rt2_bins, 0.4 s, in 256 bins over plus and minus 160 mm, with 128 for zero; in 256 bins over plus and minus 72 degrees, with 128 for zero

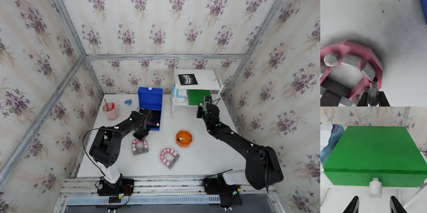R 429 -235 207, 93 -4 -36, -4 -100 1, 40. L 278 165 56, 0 0 -100, 80 -60 0, 14. Camera -119 65 882, 63 -2 -77, -1 -100 1

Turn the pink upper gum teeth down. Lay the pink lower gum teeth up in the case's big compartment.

0 126 128 129 128 128 128 145 128 128 128 128 128 128 233
